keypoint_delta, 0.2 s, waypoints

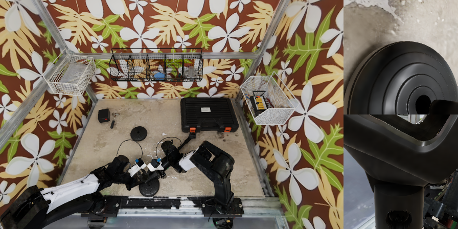R -136 762 196, -77 8 -64, -64 -1 77, 16. L -170 854 210, 71 70 0, 50 -50 -71, 0. Camera 889, -1 79 62, 100 2 0

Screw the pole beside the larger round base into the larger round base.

R499500500488502514509502490 L489513489487512494485512493
